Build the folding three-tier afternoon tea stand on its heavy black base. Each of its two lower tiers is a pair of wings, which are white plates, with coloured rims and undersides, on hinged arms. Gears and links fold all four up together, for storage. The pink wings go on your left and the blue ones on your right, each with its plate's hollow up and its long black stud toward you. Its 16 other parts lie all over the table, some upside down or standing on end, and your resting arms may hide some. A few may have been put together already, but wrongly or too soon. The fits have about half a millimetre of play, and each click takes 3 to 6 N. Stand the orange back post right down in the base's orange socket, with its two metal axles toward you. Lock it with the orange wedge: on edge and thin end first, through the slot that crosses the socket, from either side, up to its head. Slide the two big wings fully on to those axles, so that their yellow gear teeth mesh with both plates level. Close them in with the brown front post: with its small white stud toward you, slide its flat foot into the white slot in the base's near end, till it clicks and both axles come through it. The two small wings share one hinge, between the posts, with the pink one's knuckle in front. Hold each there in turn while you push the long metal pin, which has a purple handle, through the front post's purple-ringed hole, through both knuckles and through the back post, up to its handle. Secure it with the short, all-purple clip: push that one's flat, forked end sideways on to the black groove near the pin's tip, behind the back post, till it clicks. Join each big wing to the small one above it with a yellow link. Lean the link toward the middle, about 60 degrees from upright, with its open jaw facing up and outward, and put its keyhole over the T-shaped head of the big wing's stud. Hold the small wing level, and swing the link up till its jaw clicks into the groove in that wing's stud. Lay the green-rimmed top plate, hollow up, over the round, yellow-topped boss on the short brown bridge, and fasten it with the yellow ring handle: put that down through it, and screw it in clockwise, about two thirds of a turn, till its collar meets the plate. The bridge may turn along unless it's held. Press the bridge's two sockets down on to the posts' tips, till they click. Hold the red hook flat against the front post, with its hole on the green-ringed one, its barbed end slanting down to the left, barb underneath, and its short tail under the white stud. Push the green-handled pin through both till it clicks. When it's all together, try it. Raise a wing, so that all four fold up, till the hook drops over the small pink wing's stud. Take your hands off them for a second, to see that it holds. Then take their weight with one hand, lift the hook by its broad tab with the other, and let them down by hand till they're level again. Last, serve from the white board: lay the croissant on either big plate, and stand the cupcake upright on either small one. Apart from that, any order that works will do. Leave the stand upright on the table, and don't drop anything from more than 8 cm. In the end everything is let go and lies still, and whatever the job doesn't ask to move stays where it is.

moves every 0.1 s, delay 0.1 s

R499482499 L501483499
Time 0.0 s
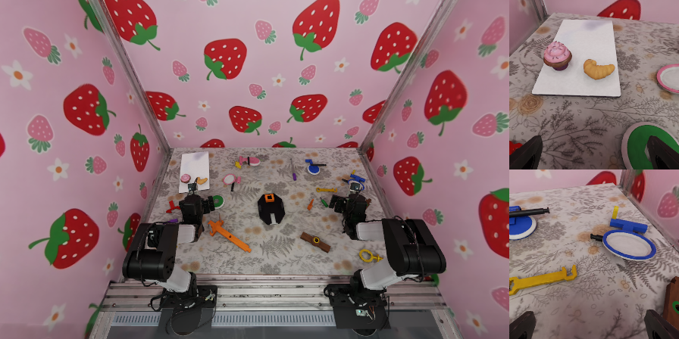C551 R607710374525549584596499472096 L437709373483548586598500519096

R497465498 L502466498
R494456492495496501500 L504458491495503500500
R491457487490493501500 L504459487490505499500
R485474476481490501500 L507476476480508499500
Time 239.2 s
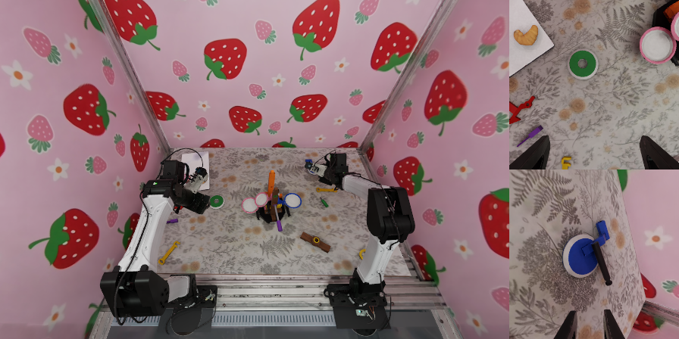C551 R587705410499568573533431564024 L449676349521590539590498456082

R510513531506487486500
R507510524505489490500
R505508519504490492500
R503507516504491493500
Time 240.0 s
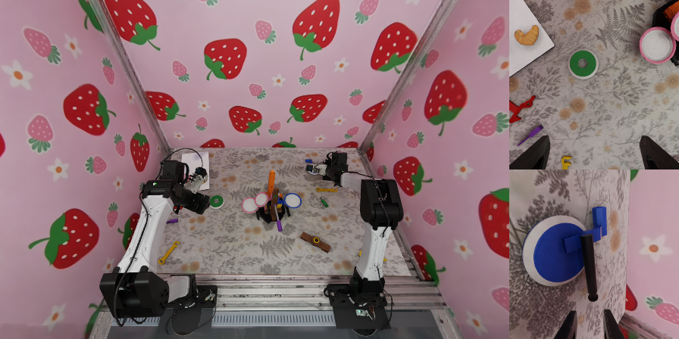C551 R594713422502563577510423563024 L449675349521590539590498456082

R500505510502494497500
R500506509502495498500
R500508509501495498500
R499506507501495499500
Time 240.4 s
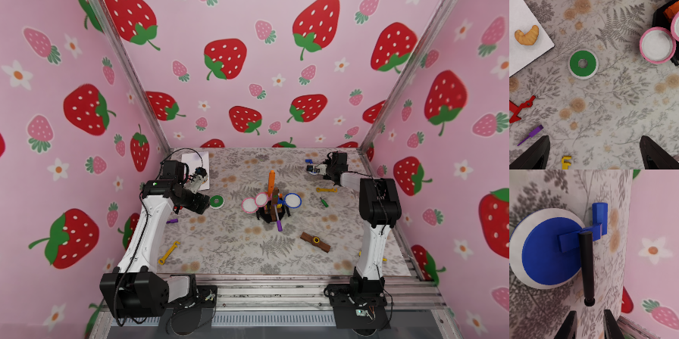C551 R595714425502562578506422562024 L449675349521590539590498456082

R498505505501496499500
R497503502501496500500
R496502502501497501500
R496503501500497501500
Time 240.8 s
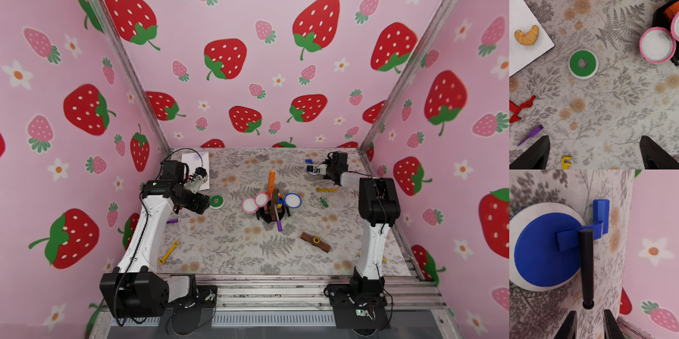C551 R595714426503562579504421561024 L449675349521590539590498456082

R496504501500497501500
R497504501
R498504500
R499502500
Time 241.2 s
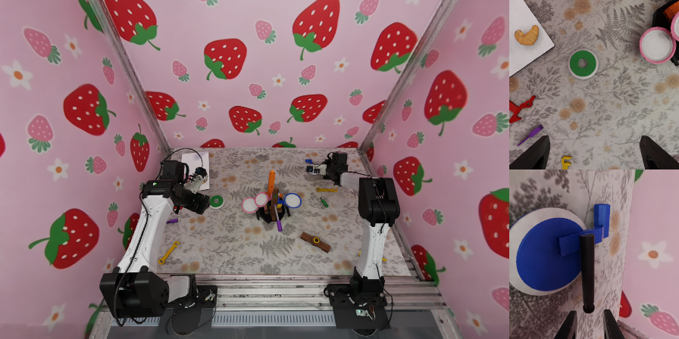C551 R595715426501561579503421561024 L449675349521590539590498456082

hold
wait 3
R499504504
R498507508
R498507509
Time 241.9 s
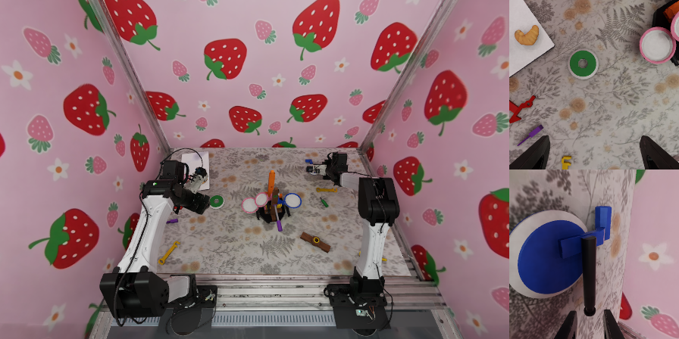C551 R594716426500561579503421561024 L449675349521590539590498456082

R498506509
R498503508
R498502509
R498503508
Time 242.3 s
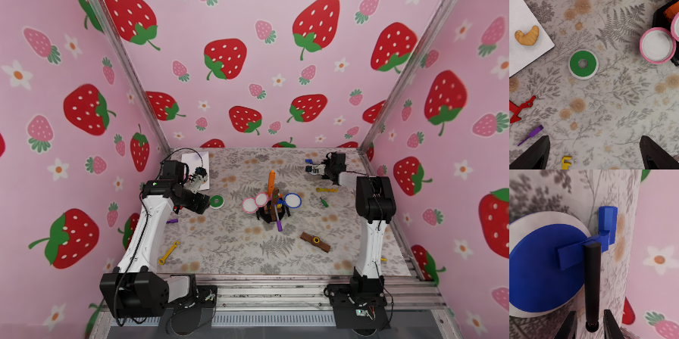C551 R594718429500561579503421561024 L449675349521590539590498456082

R498505508
R498505507
R498503504
R499501502
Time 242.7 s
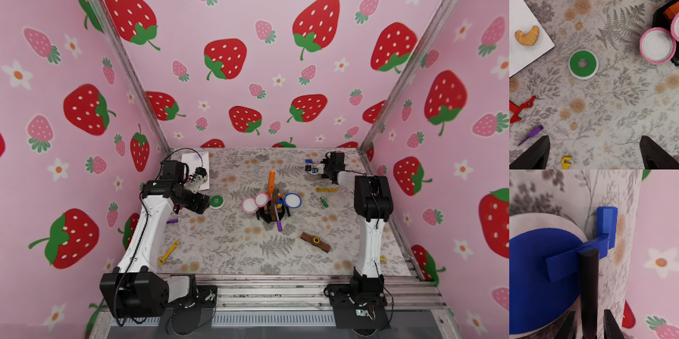C551 R594720432500561579503421561024 L449675349521590539590498456082

hold
hold
hold
hold
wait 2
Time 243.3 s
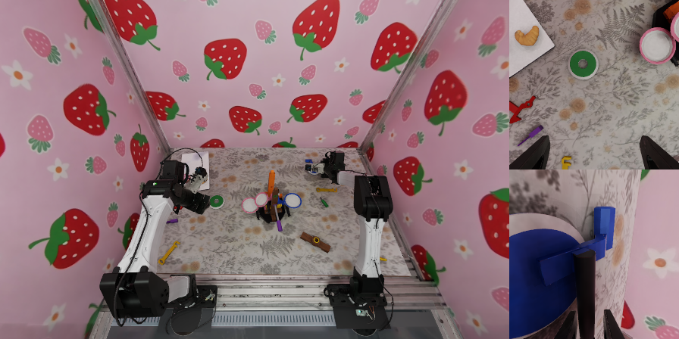C551 R594720432500561579503421561024 L449675349521590539590498456082

R500502498
R500503498
R500502498
R500502498
R500502499
hold
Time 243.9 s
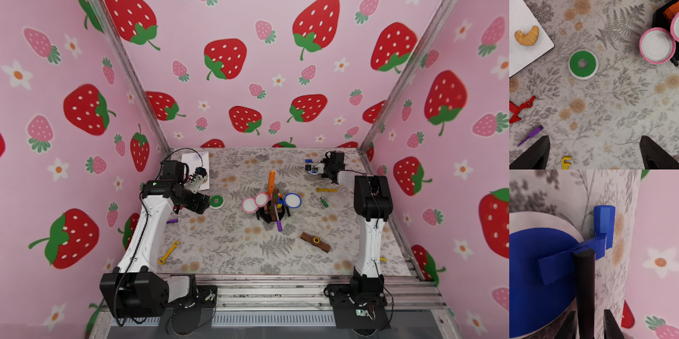C551 R595720432500561579503421561024 L449675349521590539590498456082

hold
hold
R499500500500499500476
R499500500500499500476
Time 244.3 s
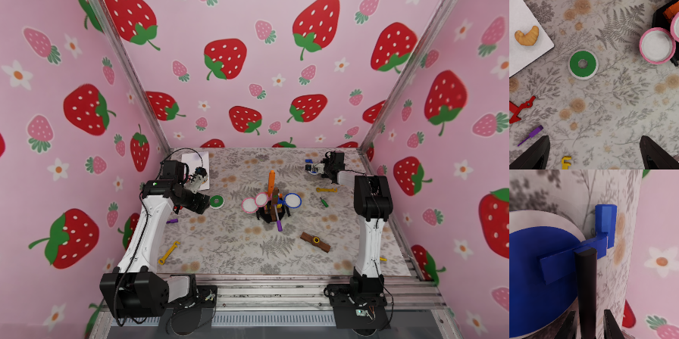C551 R595720432500561579503421561018 L449675349521590539590498456082

R499500500500499500490
R499500500500499500490
R499500500500499500490
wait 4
R499489499 L514495499501503492460
R498478498 L528490498502505485460
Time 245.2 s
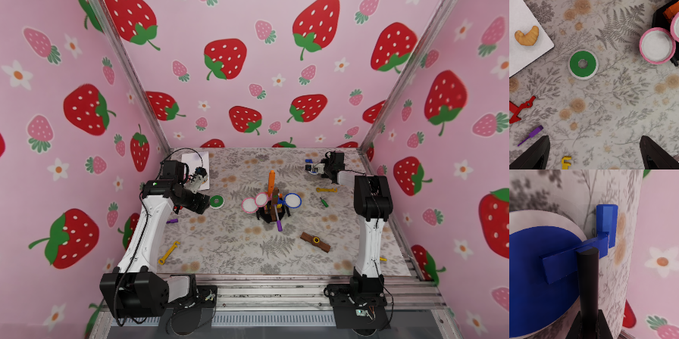C551 R595720432500562579503421561011 L449675349522590539590497456073

R492471487497499506490 L538485497502506479475
R485463476494498513490 L543482496502507476500
R486464478495499512490 L533486497502505481500
R483462473495499515490 L532486497502505481500
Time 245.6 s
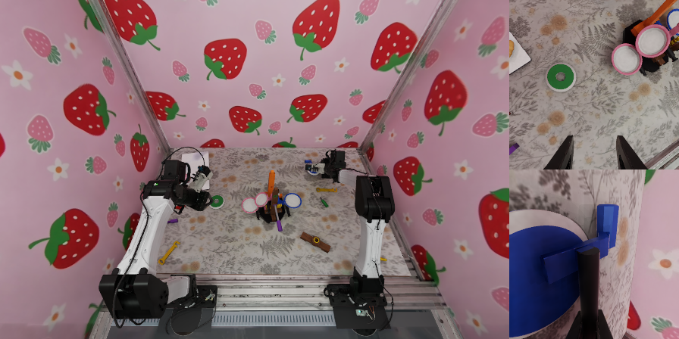C551 R593717429496566575506425566011 L458672348539584539585483451039

R481467468493500518490 L534486496501505480500
R482475469493500516490 L530489495500505483500
R480473467492500518490 L532490494500505482500
R478470465492500520490 L535491494500506480500
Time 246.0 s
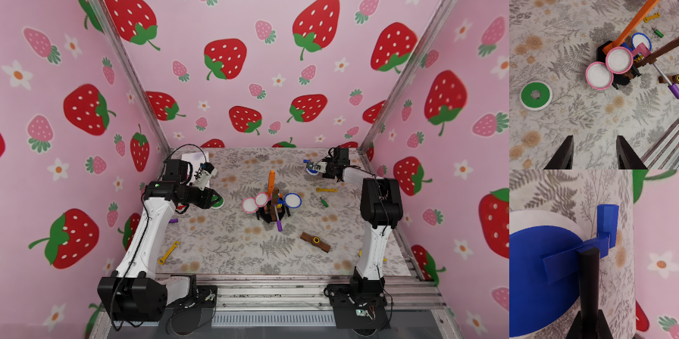C551 R589711421487570570515431571011 L467667348554574539579471446039

R481473468493500517490 L530494494499505483500
R480469466492500519490 L532491495500506481500
R479469463491500521490 L534489495500506479500
R482474467493500518490 L528491495500505483500
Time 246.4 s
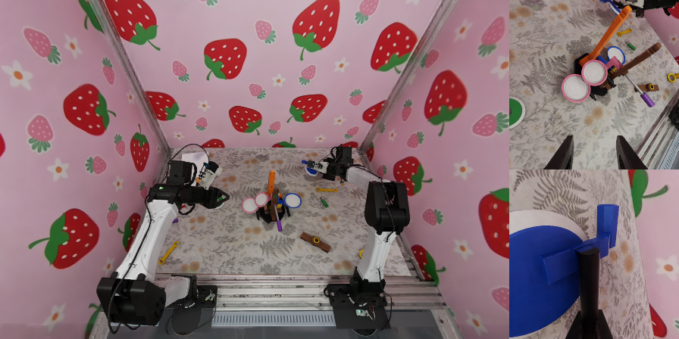C551 R584706413476573564526441576011 L476664348568564537570459442039

R481473464492500519490 L530488495500505481500
R480472463491500520490 L532486497501505480500
R483475467492500517490 L528490496501505483500
R481472464492500519490 L530487497501505482500
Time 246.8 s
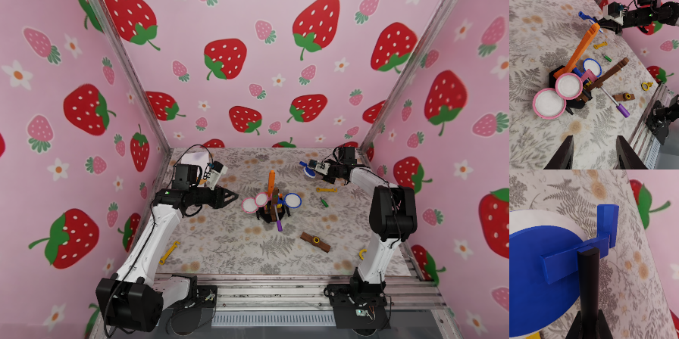C551 R578701404464573558534452581011 L485661346579551533559448439039

R479471461491500521490 L531484498502505480500
R482475465492500518490 L527487497501505482500
R480472464491499519490 L528485498502505481500
R478471462491499520490 L530482499503505480500
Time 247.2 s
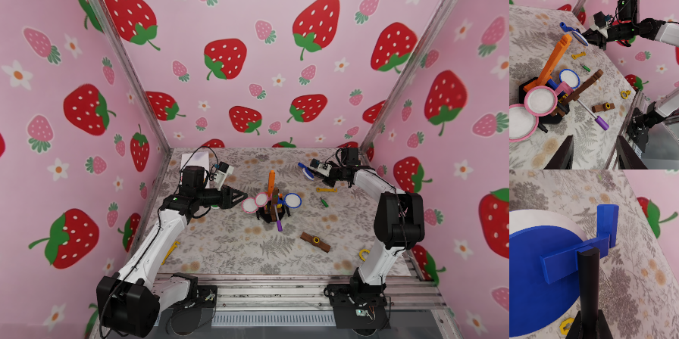C551 R573695396453571552541465584011 L493658345588537529547439436039

R480475465491499518490 L527484498503505483500
R479474461491499520490 L528481498503505481500
R477472460490499521490 L529478500504505479500
R480476463491499518490 L525484499503504482500
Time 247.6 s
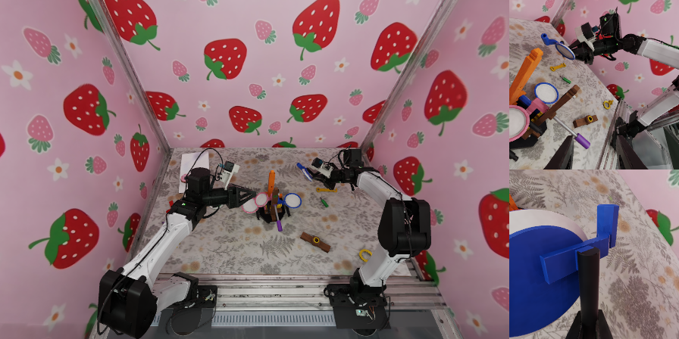C551 R568690387442567547545479587011 L502654345595521525532433433039

R478472463491498519490 L527484500503504481500
R476471461490498521490 L528480500504504480500
R479475464491498519490 L524483500503503483500
R478473461490498520490 L524483501503502481500
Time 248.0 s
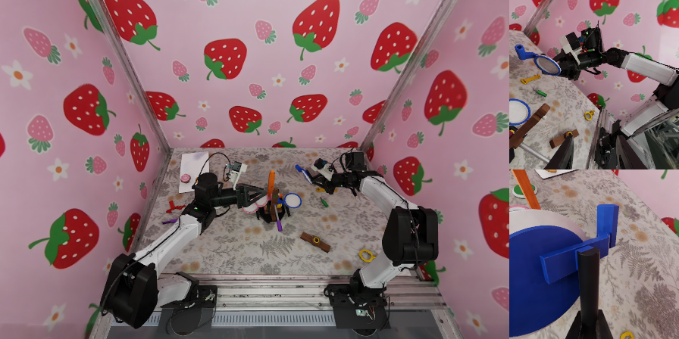C551 R563685379431560541547494588011 L511651343598504518515429431039

R477471460490498521490 L525480501504501479500
R481475464491498518490 L521484501503500481500
R479472463491498520490 L519483501502500481500
R479470462491498521490 L518479500503499480500
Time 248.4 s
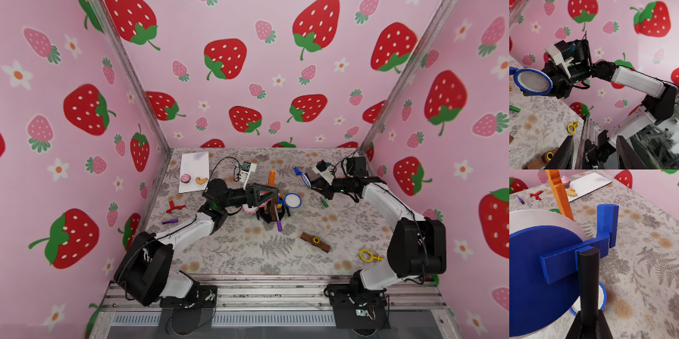C551 R558680369422552535547510588011 L520648343599489512500428430039

R481475466492498518490 L515482500503499483500
R480471466493498519490 L507486502502498487500
R479469466493498521490 L498485504503496491500
R483474469494499518490 L496487504502496493500
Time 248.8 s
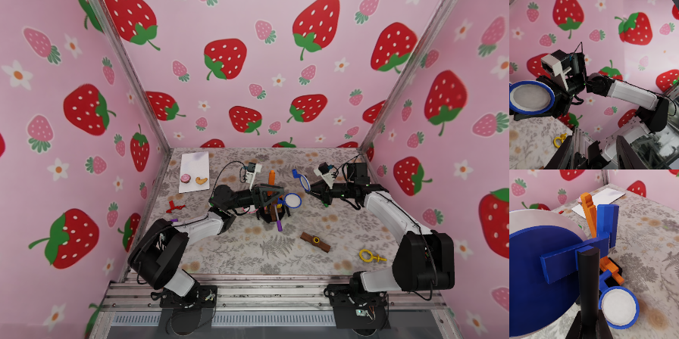C551 R552675360415542530544526586011 L525646342597477509490430430039

R482470468494498519490 L497492505501496496500
R481467467493499521490 L498495505500496497500
R484472471494498518490 L499498505500496498500
R483470469494498519490 L500499504
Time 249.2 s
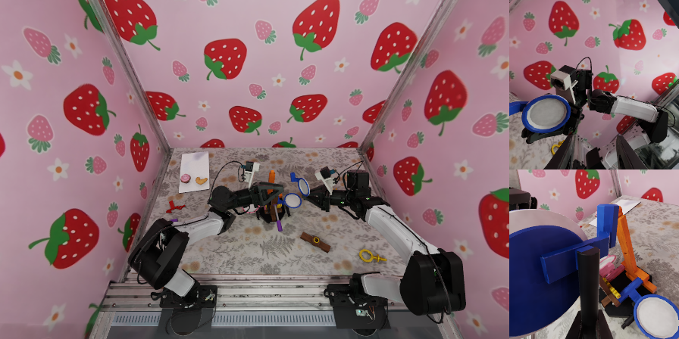C551 R547670350409530527538541583011 L525643342596473510488431428039

R483466470494499520490 L500501502
R485472472495499517490 L501502501
R486469472496499518490 L501503499
R487468475496500518490 L501503499
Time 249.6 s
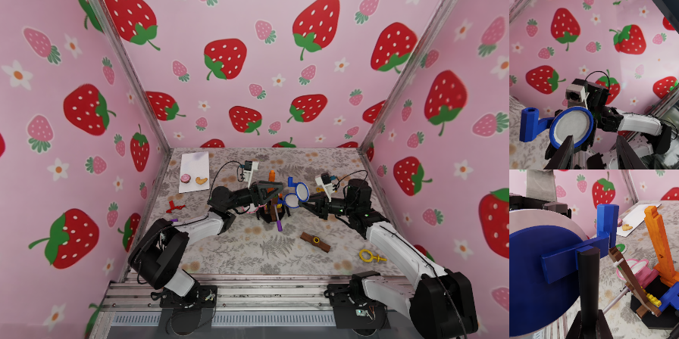C551 R542664342404518524530554579011 L524643343595472513489432428039

R487472474496500517490 L501503499
R493475483498502513490 L501503499
R496475489500503512490 L501503499
R497479491500504511490 L501503499
